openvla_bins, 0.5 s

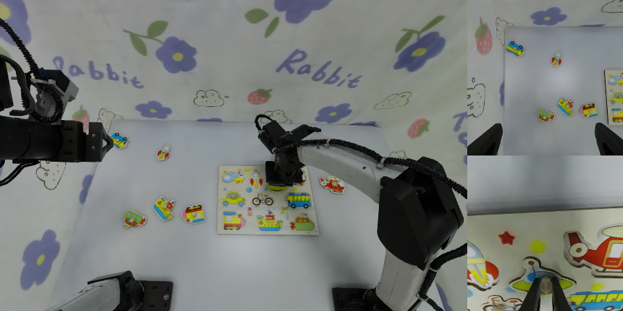R 144 89 700, 0 49 87, 100 2 -2, 12. L -296 -26 432, 1 -2 100, 100 3 -1, 94. Camera 678, 0 -48 -88

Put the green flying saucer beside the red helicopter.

160 112 99 130 127 127 0 128 128 128 128 128 128 255
